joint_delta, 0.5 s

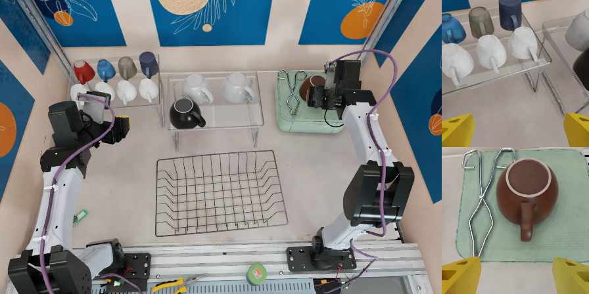R joints -5 93 83 -37 -1 0, 448 -342 214, 66 -4 -75, -9 -100 -2, 55. L joints 8 65 57 -24 20 11, 362 291 261, 83 -23 -51, -27 -96 1, 70. Camera -144 2 964, 49 -2 -87, -4 -100 0

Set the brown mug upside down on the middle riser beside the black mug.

R496532495498513497501 L500500500500500500499
